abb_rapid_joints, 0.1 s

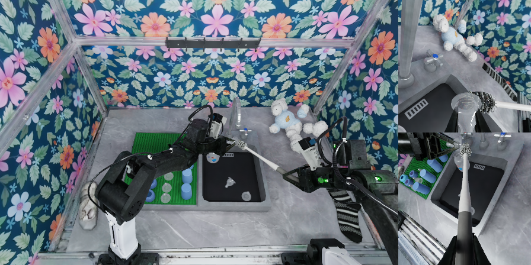R joints 1 50 58 -62 -33 -9, 211 -209 245, 45 54 -71, 45 -83 -34, 19. L joints -34 106 65 19 30 -24, 387 -53 184, 39 -86 -33, -67 -51 54, 18. Camera -116 86 856, 63 -2 -77, -1 -100 1
T_ROB_R: MoveAbsJ [0.8,50.1,57.6,-62.1,-32.9,-8.9], vmax, fine, tool0;
T_ROB_R: g_MoveTo 18.7;
T_ROB_L: MoveAbsJ [-34.1,105.5,64.9,19.4,29.5,-23.6], vmax, fine, tool0;
T_ROB_L: g_MoveTo 18.3;

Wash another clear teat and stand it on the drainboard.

T_ROB_R: MoveAbsJ [-0.1,49.0,57.8,-63.3,-33.4,-9.7], vmax, fine, tool0;
T_ROB_R: g_MoveTo 0.0;
T_ROB_L: g_MoveTo 6.0;
